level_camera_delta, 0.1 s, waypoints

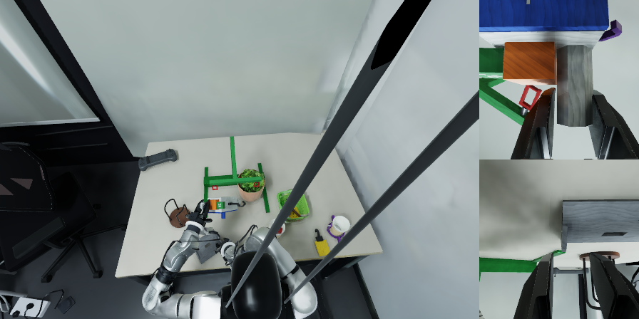R -92 973 315, -41 72 56, -82 -2 -58, 29. L -141 762 395, 26 4 97, -88 43 22, 24. Camera 1023, -1 78 62, 100 1 0

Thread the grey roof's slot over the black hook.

R492511517504503501499 L500500500500500499476
